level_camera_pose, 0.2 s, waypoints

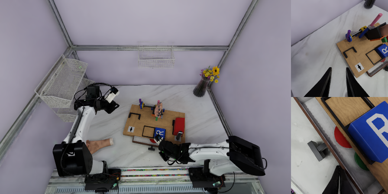R 116 863 266, -34 85 40, 73 -2 68, 0. L -184 666 483, 46 70 54, 76 1 -65, 34. Camera 883, 1 77 63, 100 -1 0
R529716316466585540573498568000 L454667371546570554576501435034

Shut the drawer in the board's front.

R528714321460582541572500569000
